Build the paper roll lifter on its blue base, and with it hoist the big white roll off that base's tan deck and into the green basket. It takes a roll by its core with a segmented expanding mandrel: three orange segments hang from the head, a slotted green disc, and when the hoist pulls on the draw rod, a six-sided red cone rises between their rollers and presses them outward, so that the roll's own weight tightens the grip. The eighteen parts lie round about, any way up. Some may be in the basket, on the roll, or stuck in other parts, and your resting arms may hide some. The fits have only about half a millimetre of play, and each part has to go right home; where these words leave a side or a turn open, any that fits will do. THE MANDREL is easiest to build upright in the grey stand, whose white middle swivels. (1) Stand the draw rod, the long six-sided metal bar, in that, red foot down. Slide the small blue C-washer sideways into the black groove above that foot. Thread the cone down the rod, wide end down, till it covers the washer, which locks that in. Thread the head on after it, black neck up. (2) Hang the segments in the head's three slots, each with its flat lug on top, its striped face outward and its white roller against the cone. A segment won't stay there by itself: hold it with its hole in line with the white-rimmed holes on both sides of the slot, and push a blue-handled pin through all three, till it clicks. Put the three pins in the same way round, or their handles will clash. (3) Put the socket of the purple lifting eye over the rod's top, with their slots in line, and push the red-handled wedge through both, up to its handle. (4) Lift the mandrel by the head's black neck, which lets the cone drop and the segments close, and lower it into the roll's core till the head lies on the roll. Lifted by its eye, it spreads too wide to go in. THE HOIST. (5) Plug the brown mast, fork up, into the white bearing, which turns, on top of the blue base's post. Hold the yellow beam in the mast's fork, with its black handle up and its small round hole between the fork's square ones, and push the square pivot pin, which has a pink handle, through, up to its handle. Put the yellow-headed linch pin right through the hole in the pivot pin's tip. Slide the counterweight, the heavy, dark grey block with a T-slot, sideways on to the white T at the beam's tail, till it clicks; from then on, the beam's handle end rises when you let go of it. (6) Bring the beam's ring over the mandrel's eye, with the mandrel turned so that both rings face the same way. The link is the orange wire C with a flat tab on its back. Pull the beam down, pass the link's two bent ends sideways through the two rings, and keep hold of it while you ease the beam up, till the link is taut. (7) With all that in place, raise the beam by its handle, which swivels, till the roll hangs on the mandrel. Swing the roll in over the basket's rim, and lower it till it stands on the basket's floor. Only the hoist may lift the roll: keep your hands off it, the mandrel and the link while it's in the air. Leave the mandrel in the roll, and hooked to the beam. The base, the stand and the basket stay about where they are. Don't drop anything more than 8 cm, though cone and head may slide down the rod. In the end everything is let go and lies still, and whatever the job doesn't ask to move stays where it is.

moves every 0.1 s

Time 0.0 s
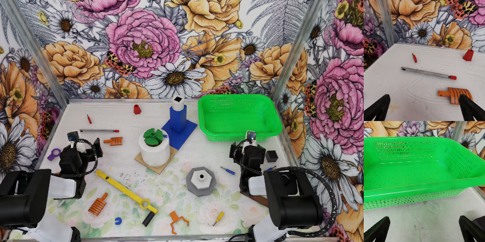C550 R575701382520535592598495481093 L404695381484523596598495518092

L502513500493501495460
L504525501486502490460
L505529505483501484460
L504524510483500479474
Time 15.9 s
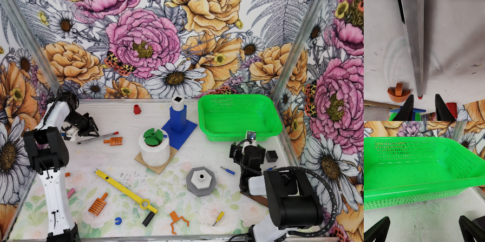C550 R575701382520535592598495481093 L405714405536592516464498593029

L508517499498502504500
L508514499499502503500
L507512499499502503500
L506513497498501503500
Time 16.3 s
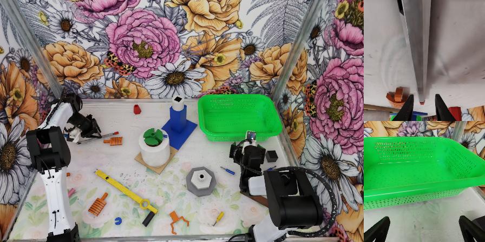C550 R575701382520535592598495481093 L407717405536592515465499594029

L505513496498501503500
L503513496497501502500
L502511496498501502500
L502508498498501502500
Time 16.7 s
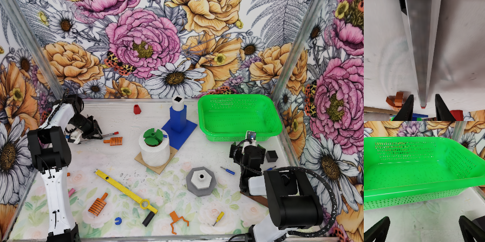C550 R575701382520535592598495481093 L407719404536592513465500594029

L502506498499501503500
L501506498499501503500
L501506498499501503500
L502505498
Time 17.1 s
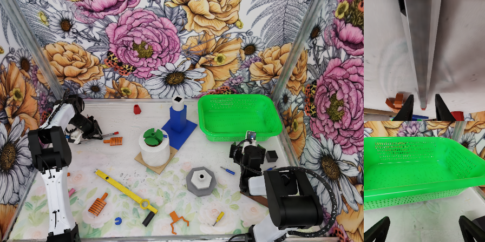C550 R575701382520535592598495481093 L408719404535593513465500594029

L502504498
L500503499
hold
hold
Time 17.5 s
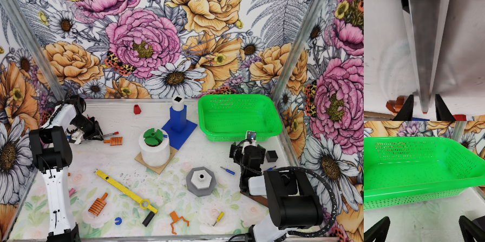C550 R575701382520535592598495481093 L408720404534593512466500594029

hold
L500499500500500499471
L500499500500500499471
L500499500500500499488
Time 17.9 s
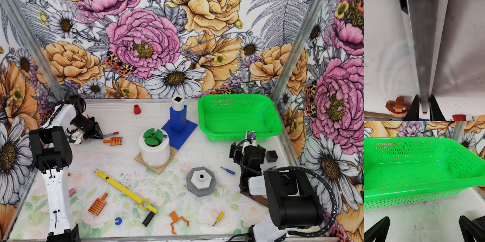C550 R575701382520535592598495481093 L408720404534593512466500594013

L500499500500500499487
L500499500500500499487
L500499500500500499487
hold
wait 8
